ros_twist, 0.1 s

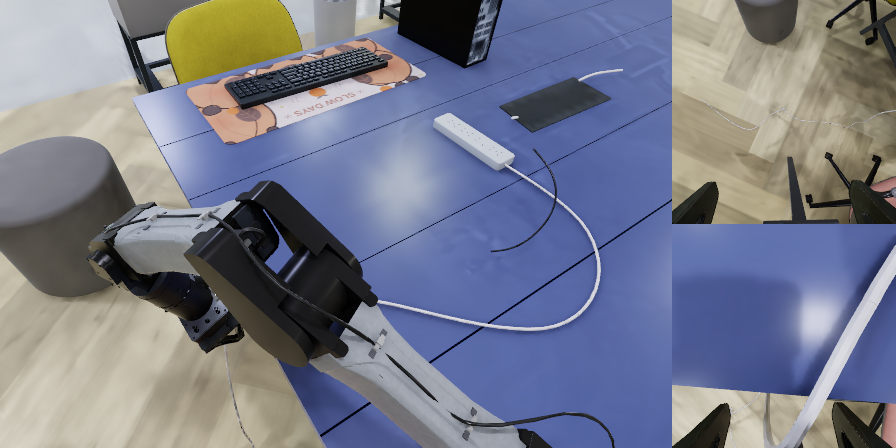R 344 -101 -32, 14 -32 -94, -90 -43 2, 73. L 272 442 323, 48 0 -88, -2 -100 0, 92. Camera -26 -204 565, 66 -14 -74, -21 -98 0

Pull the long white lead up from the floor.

right_twist: {linear: {x: -0.002, y: 0.004, z: 0.003}, angular: {x: -0.03, y: -0.03, z: 0.02}}
right_gripper: {position: 0.064}
left_twist: {linear: {x: 0.000, y: 0.000, z: 0.000}, angular: {x: 0.00, y: 0.00, z: 0.00}}
left_gripper: {position: 0.092}
